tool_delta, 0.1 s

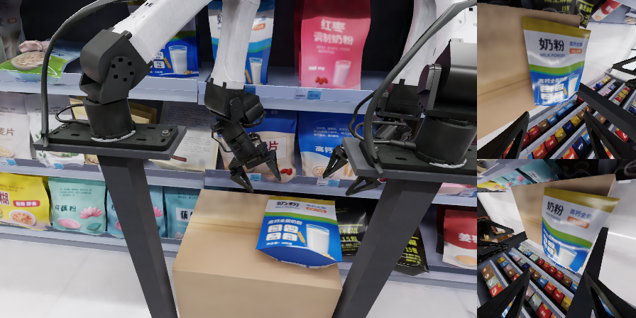R 261 422 526, -58 81 -8, 81 57 -12, 78. L 72 432 537, 54 81 -24, 81 -57 -11, 78. Camera 282, 1 56 83, 100 -1 0

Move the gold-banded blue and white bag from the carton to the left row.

R493510511497492505500 L497497510495492493500
